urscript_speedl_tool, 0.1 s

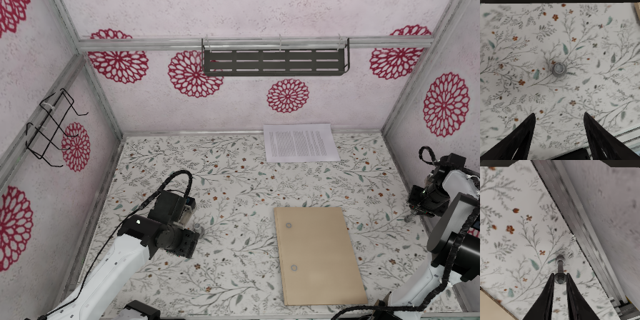R 565 814 457, 10 98 17, 85 1 -52, 18. L -168 765 336, 13 93 34, 93 0 -36, 70. Camera 882, -1 77 64, 100 1 0

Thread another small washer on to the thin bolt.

speedl(in_tool([-0.007, -0.001, 0.053, -0.04, -0.10, -0.01]), a=5) # right
rq_move(222) # right
speedl(in_tool([0.000, 0.000, 0.000, 0.00, 0.00, 0.00]), a=5) # left
rq_move(66) # left
